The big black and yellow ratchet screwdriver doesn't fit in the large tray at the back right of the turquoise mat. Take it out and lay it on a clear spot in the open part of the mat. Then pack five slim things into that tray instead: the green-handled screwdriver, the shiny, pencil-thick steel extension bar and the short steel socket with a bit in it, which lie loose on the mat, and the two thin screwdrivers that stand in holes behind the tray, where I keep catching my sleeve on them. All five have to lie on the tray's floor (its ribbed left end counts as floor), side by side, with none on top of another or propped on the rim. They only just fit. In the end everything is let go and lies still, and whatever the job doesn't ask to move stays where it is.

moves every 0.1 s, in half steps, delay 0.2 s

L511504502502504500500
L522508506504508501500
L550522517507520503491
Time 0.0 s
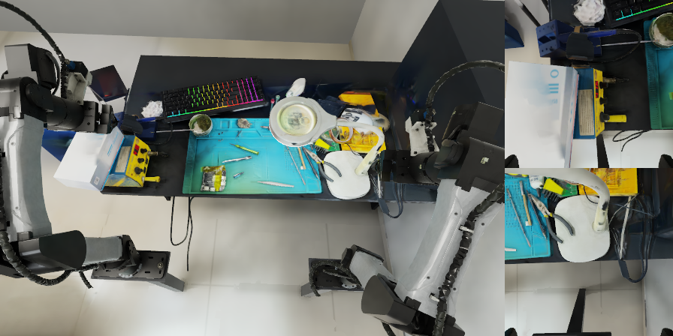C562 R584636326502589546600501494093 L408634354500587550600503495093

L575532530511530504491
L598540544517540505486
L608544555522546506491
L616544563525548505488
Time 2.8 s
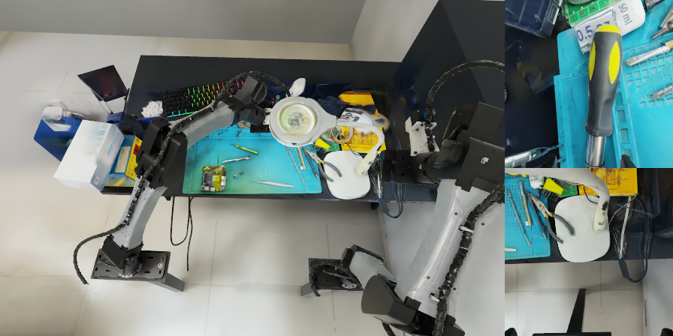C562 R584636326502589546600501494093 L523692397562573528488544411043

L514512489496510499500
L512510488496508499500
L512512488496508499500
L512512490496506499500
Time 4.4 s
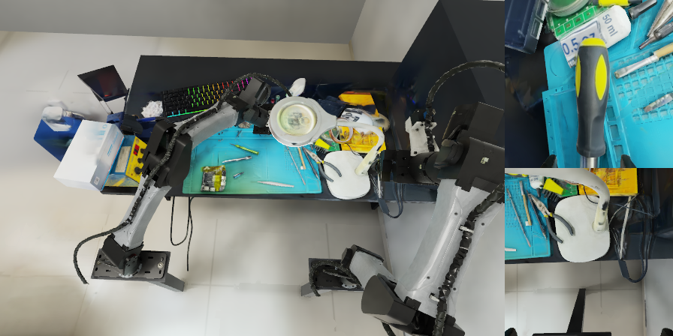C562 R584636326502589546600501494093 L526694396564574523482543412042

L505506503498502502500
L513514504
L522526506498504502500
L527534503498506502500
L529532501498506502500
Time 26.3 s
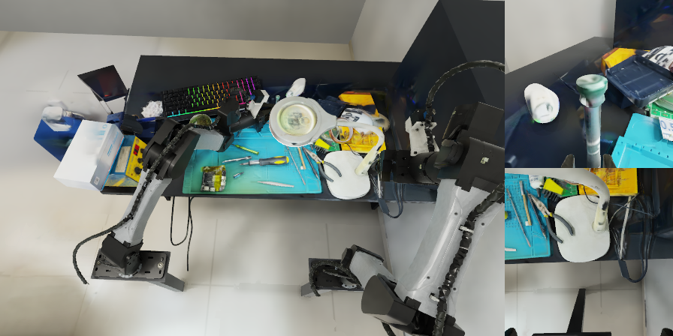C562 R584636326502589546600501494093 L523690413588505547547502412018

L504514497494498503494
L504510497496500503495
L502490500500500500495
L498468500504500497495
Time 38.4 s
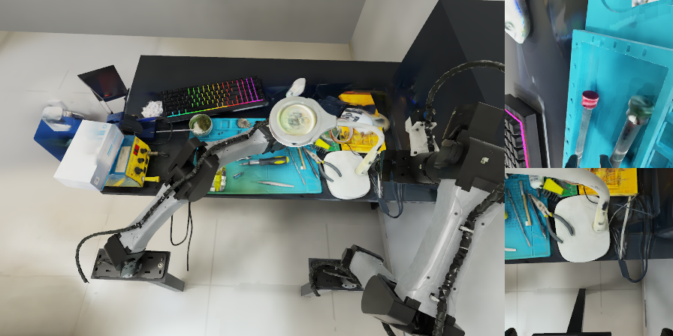C562 R584636326502589546600501494093 L524702402506565576514575435016

L513414514515500483500
L513414516515500483500
L511414516515500483500
L511414516515500483500
L511416514513498483500
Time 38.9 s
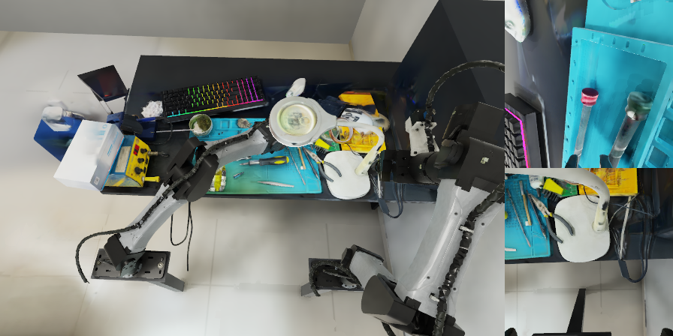C562 R584636326502589546600501494093 L524702402506565576514575435016

L511428514512498486500
L506454511508498490500
L504480509505498495500
L501498506
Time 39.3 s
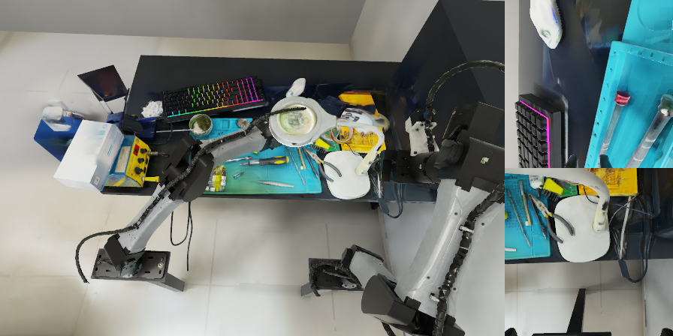C562 R584636326502589546600501494093 L525693403510561579519577439016

L499502504
L498504502
L496510501
L496512501
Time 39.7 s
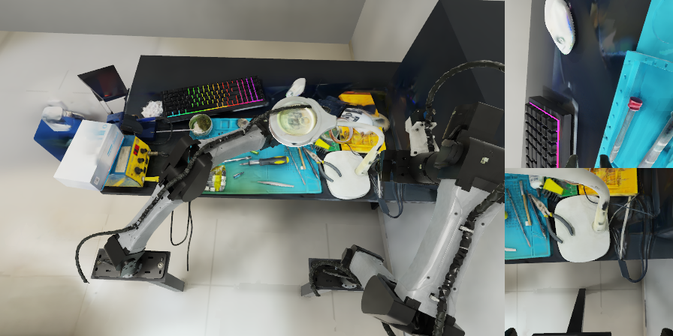C562 R584636326502589546600501494093 L526690404511559580520578440016

L496512501
L496512499
L498512498
L498512498
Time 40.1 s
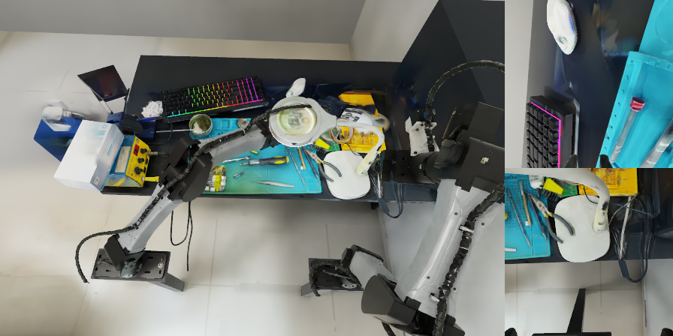C562 R584636326502589546600501494093 L526690404511558580521578441016

L498512498
L498504498500502500500
L498494500501504496500
L496492501504510489506
L496484499505514483506
L496468503510524469513
L499446515516528458510
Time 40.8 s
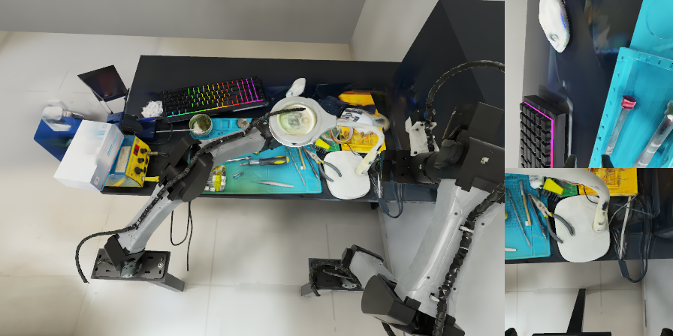C562 R584636326502589546600501494093 L525694402512559580520577439019

L496446523514540446519
L499452525509548439514
L498466521488556445514
L500472512469562457507
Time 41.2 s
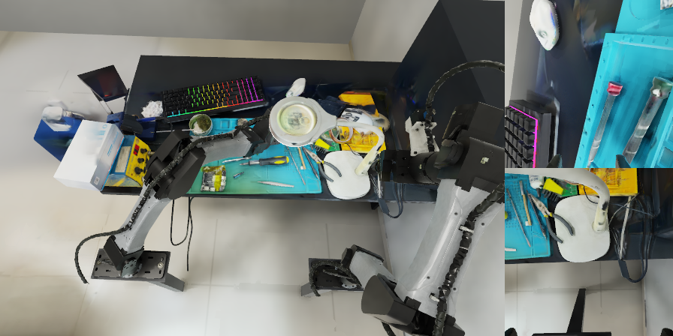C562 R584636326502589546600501494093 L521697402528557577524574437040

L510470500456560472500
L514476487449556487500
L517492474449548498500
L508538458447544508500
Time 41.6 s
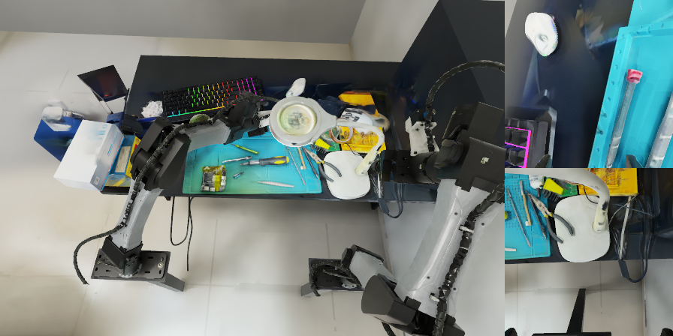C562 R584636326502589546600501494093 L516695409553559561523559423049

L494582446446536516500
L484592448450528518500
L482570457462522513500
L485542466473516507500
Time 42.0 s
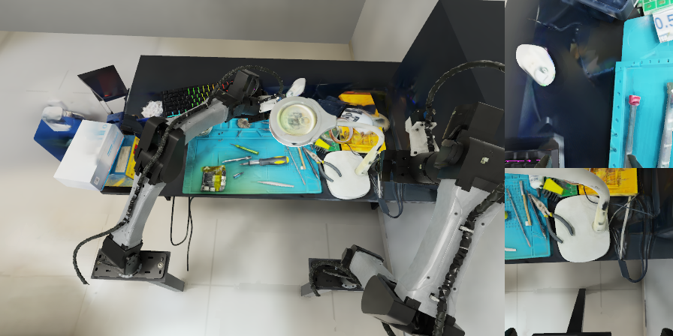C562 R584636326502589546600501494093 L519690410562566541511545411049

L491524473482514503500
L496518478488510500500
L497520482490510500500
L495520487490508500500
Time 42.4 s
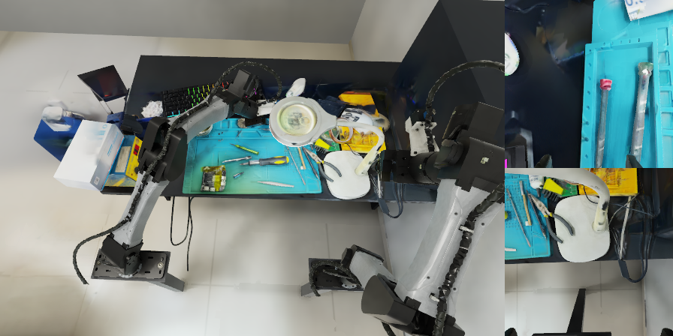C562 R584636326502589546600501494093 L517695407561573531505536407049

L496520489492506502500
L497516494494504501500
L499506496
hold
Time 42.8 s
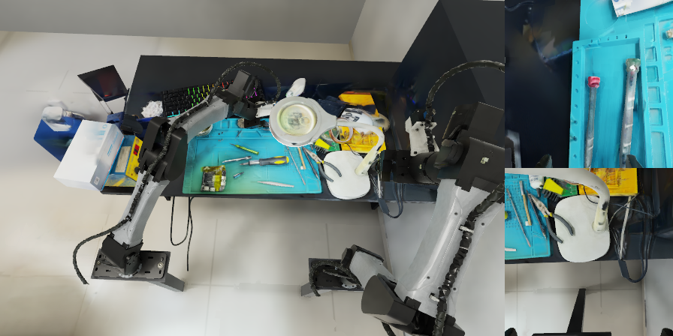C562 R584636326502589546600501494093 L517697405562574526502532405049

L502494502
L503494504
L501494504
L500496502
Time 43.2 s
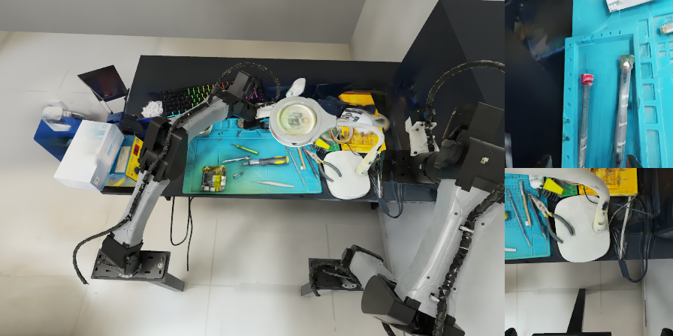C562 R584636326502589546600501494093 L517698405562575525501531405049

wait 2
L498510498498500502500
L496518499494500503500
L494528499495500505500
L494536499495500505500
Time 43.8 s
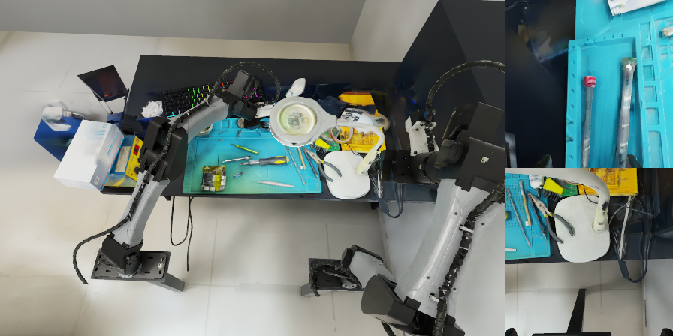C562 R584636326502589546600501494093 L517697405562574525501531405049

L493538497494500503500
L496534499
L496524499
L498520498
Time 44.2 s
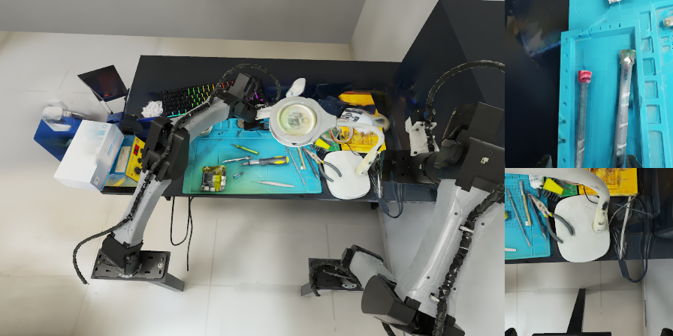C562 R584636326502589546600501494093 L516701405561576524500529404049

L498516498
L498516498
L498516498
L498516498
L508512498500500502500
